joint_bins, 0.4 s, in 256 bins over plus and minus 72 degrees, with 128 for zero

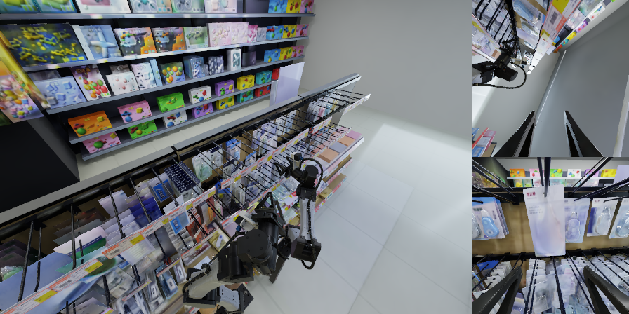R joints -55 44 58 -5 -49 8, 238 -352 442, 99 -10 10, -10 -100 -2, 90. L joints -129 68 122 -36 -71 -104, 35 20 631, 54 -83 10, 39 36 85, 45. Camera -133 322 1082, 58 -51 -64, -66 -75 0

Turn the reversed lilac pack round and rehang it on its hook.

134 129 129 127 135 127 249 127 128 129 128 127 129 123
